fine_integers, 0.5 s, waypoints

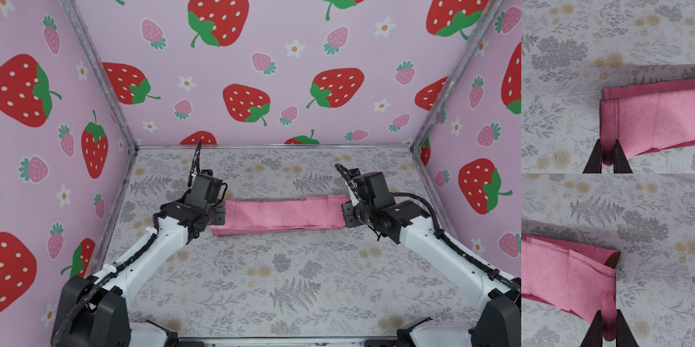R 341 -201 174, 62 5 -79, 19 -98 9, 12. L 347 202 167, 62 -1 -78, -2 -100 0, 11. Camera -127 62 909, 63 0 -77, -1 -100 0
34130,-20072,17388,29286,3343,10220,1157,34652,20160,16699,29608,-262,10287,1134

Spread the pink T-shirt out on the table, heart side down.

25673,-19817,9058,31411,3369,3141,0,26095,20067,8295,31220,-299,3061,0
